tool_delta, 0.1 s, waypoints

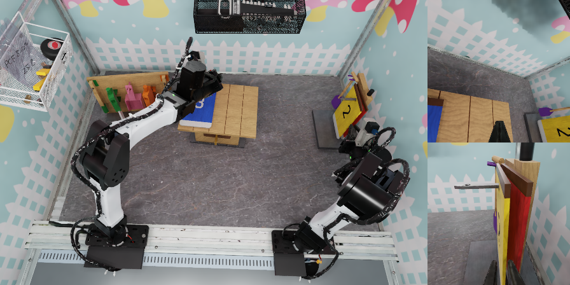R 484 768 482, 13 10 99, 99 -1 -12, 11. L 20 679 634, 53 36 77, 70 -69 -16, 0. Camera 922, 0 87 48, 100 0 0

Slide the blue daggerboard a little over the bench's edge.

R497500499500500502498 L498443521526489524499
